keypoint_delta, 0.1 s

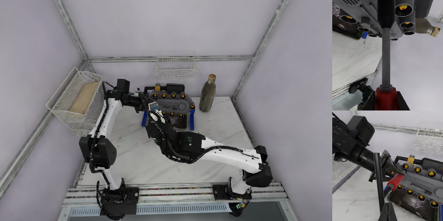R -57 475 363, -35 23 91, 93 -3 37, 0. L -77 569 515, 84 49 23, 37 -83 41, 24. Camera 881, 0 77 64, 100 0 0

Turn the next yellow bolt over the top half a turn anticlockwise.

R539488500498497501498497501 L542490500485535487500494507
